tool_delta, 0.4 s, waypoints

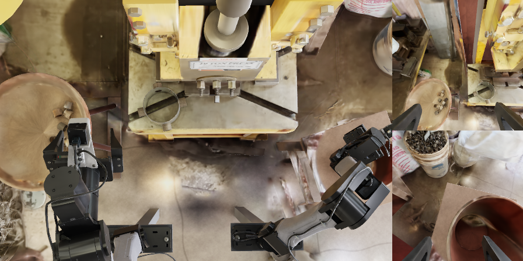R 565 1423 82, 62 73 29, 51 -9 -85, 64. L -199 895 59, -9 57 81, 99 9 4, 92. Camera 1365, 2 100 8, 100 -2 0

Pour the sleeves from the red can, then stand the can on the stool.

R492501492499496500501 L500500500
